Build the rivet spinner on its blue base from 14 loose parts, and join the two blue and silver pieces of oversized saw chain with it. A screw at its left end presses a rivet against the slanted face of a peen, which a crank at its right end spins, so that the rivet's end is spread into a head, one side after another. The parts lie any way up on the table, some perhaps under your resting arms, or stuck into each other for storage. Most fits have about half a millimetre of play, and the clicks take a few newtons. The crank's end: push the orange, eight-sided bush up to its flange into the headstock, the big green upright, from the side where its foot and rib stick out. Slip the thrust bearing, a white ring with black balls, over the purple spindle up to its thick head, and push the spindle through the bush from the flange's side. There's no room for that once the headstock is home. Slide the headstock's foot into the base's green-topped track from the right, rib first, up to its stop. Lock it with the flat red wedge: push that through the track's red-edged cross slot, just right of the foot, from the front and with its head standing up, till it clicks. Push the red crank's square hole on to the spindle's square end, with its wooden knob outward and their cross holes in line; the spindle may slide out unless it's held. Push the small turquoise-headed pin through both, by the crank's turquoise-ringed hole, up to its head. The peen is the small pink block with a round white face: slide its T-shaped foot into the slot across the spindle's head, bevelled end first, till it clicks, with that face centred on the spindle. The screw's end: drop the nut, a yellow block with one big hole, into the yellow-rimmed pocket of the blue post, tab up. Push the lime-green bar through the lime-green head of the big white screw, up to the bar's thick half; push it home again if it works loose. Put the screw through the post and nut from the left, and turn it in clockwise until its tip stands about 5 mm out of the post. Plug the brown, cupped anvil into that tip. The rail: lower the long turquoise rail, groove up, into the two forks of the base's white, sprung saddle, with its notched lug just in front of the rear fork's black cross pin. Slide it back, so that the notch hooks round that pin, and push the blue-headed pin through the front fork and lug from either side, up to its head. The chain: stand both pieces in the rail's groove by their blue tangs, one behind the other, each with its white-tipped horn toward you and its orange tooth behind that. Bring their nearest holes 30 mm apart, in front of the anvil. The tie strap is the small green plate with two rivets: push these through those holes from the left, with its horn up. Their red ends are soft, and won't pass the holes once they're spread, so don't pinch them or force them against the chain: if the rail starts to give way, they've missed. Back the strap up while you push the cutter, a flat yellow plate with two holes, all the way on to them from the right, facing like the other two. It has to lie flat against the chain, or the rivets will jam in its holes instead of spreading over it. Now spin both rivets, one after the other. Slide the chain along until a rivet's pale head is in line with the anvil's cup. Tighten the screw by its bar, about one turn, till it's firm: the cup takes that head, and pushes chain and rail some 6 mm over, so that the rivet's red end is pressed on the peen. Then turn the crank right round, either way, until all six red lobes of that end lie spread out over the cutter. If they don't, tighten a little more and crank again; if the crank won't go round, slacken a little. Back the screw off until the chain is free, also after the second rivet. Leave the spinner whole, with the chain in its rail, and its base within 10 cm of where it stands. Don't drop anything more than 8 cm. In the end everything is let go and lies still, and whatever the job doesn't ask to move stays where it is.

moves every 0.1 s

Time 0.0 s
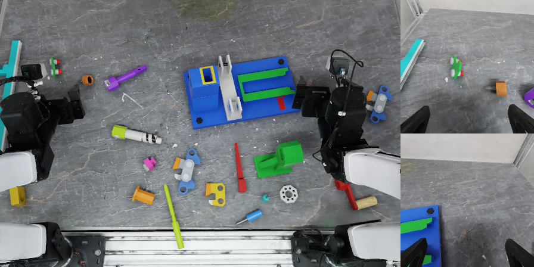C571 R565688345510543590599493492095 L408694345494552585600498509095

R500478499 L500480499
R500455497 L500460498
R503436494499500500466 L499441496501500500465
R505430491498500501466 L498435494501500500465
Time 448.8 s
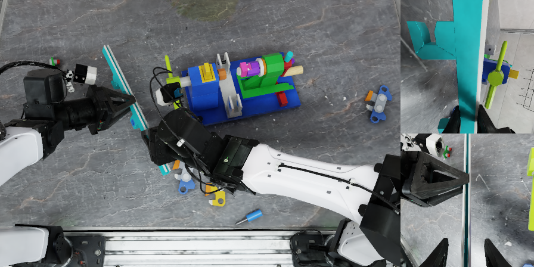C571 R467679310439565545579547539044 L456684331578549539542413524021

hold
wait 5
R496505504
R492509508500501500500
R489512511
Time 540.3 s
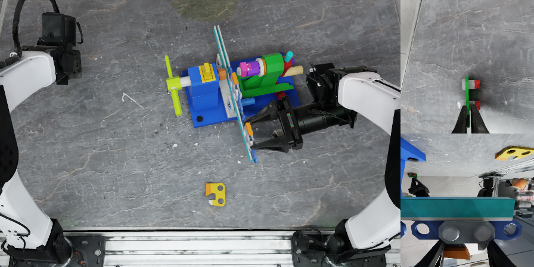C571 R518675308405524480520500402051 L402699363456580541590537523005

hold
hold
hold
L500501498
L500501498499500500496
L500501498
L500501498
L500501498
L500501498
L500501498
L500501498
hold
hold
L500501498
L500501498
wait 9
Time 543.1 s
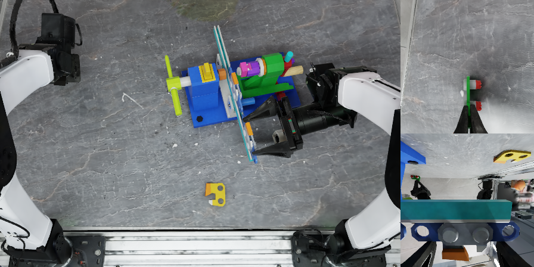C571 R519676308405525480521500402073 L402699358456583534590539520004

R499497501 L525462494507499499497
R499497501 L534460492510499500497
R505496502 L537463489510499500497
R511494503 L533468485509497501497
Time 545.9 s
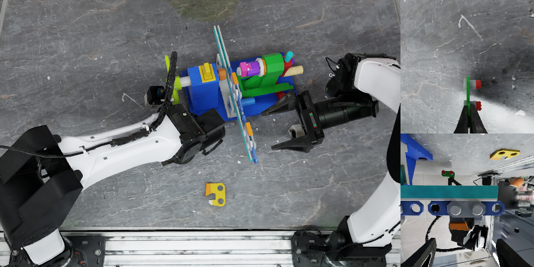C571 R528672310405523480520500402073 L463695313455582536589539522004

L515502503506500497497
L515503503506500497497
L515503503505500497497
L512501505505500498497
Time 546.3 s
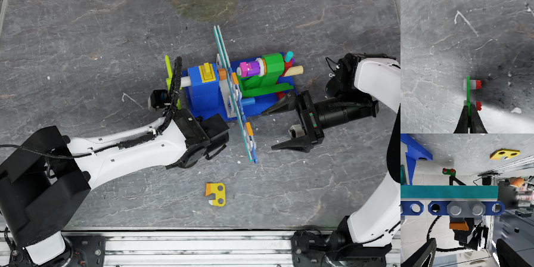C571 R528672310405523480520500402073 L464696312455582536589539523004

L511499505505500498497
L511497506505500497497
L511496507505501497497
L510496507505501497497
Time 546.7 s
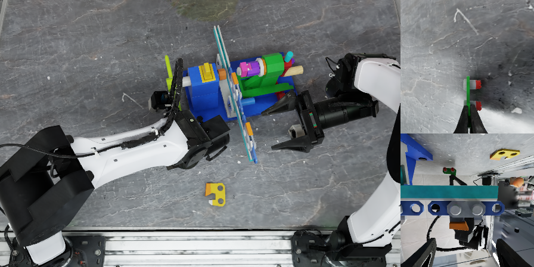C571 R528672310405523480520500402073 L464697311455582536589539523004

L510496507505501497497
L509496507505501498497
L507495506504500498497
L504496506503500499497
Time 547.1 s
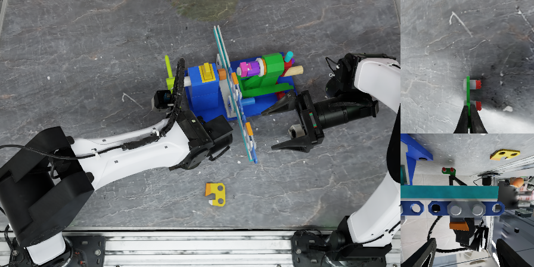C571 R528672310405523480520500402073 L467696312457582538590536524004

L501497504
L499499502
hold
hold
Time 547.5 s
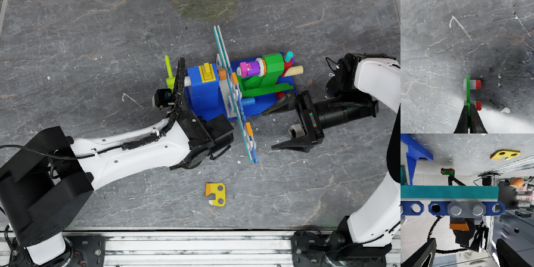C571 R528672310405523480520500402073 L467696313457581539590536524004

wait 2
L500503500
L499506501
L499508501
L499510501
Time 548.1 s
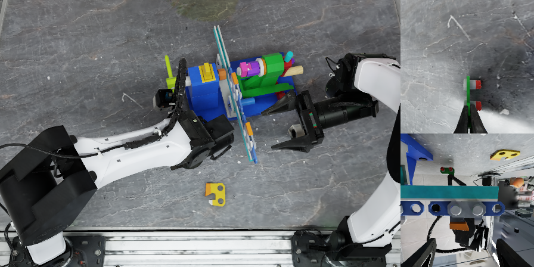C571 R528672310405523480520500402073 L468697313458581540590535524004

L498511500
L497513499
L496511498
L496508498
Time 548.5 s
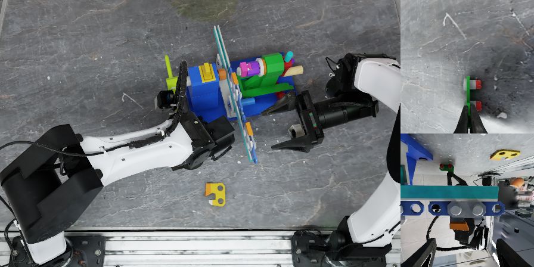C571 R528672310405523480520500402073 L468699314458582540591535524004

L496505498
L495504498
L495504497
L495504497
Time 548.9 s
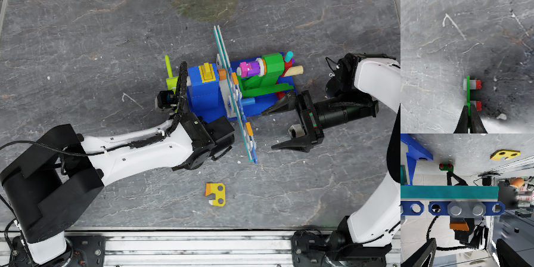C571 R528672310405523480520500402073 L468700314458581541591535525004

L495504497
L497504497
L497504497
L500500500500500500497
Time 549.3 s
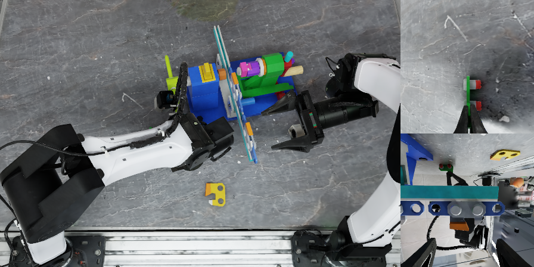C571 R528672310405523480520500402073 L467700314457580542590536524004

hold
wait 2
R492493500506496498495 L500500500500500500523
R484486500513492495495 L500500500500500500523
R478479500519489493492 L500500500500500500517
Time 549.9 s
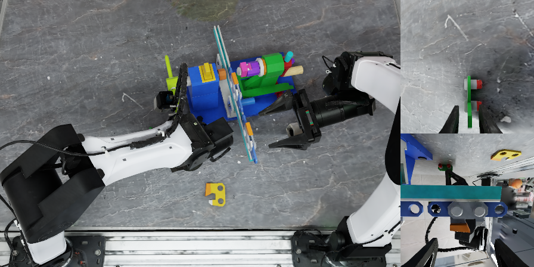C571 R525671310406525478524504403067 L467700314457580541590536524025

R475474499524487492492
R477473500525488491492 L507487494
R478477501524488490492 L513475488
R478479502524488490492 L502465488500500498500
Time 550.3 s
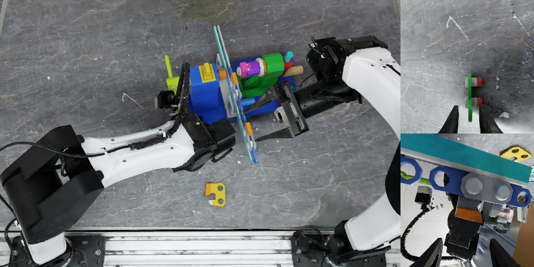C571 R517663309412538472538522410056 L469697313457580542590536524026

R478479502525489490492 L490460488
R479479503525489491492 L470462492499500497500
R481480503524490491492 L460464496499500497500
R486483505521492493492 L463474498
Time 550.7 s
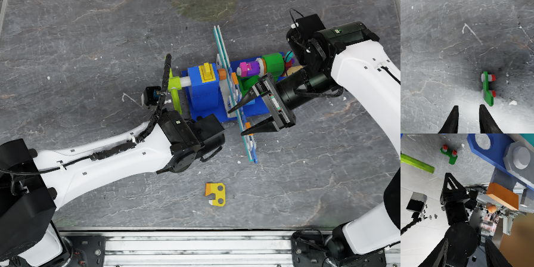C571 R509658309419550469551535421044 L461687311459581542591533525026

R487486504521493493492 L465478499499503499500
R486487504522492493492 L466479499499504498500
R487487504521493494492 L469480500499504498500
R486487505522492495492 L470477503500504496500
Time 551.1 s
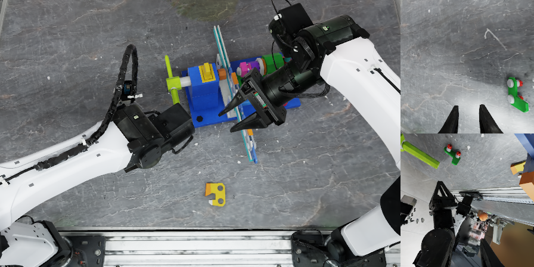C571 R504656308425559469560540431033 L449682311460582541592532524026

R486490506523492495492 L470478503500505496500
R487490506522492496495 L470481502500504497500
R484493507523492496500 L469479503500505496500
R483496509524492496500 L469478503500505496500
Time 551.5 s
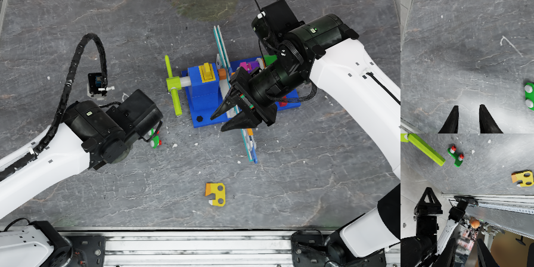C571 R500656307432567471568544442027 L438676312463583541592530523026

R482498509524492496500 L469480502500505496500
R479503511526490496500 L482485502500506497500
R476509513529489495500 L495492501500506498500
R473517514531488495500 L503498500499505499500
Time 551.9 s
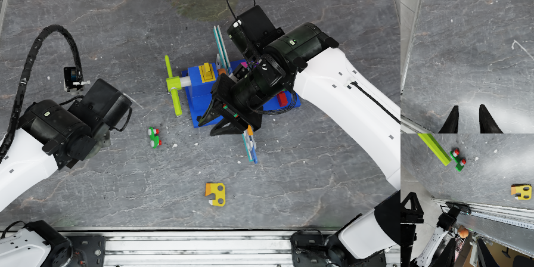C571 R494659306439576476577548458027 L431672312465584541593529521026

R471524516532487495500 L503498500500503499500
R472531517531487494500 L503498501
R473535518531488493500 L503498501
R471534519531488494500 L503498501
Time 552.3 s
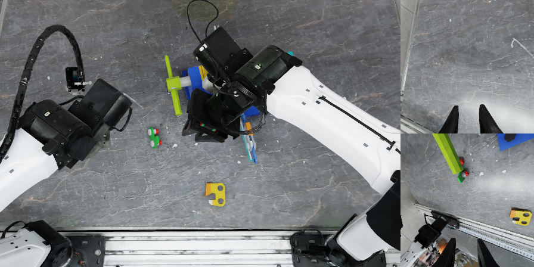C571 R486669305449585485585548480027 L431672312465584541594529519026

R470532519532487495500 L502498501
R477519520526491498500 L502497501
R478516520524492498500 L501497501
R480513520523492498500 L501498501
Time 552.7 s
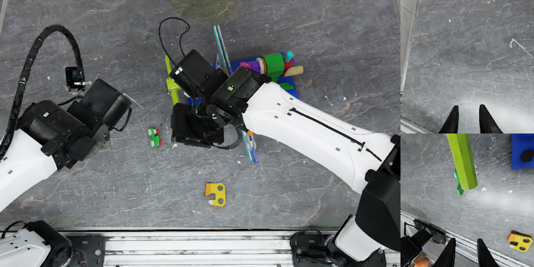C571 R481678306455589495589545498027 L431672312466584542594529519026

R478515517523492498500
R483511514518493499500
R485509514517495500500
R486505515516495500500
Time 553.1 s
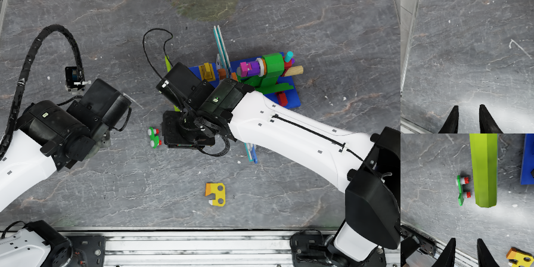C571 R477683307458591502591541509027 L431672313466584542594528519026

R485506513515495500500
R485506511514495500500
R486505511514496501500
R487503511513496501500
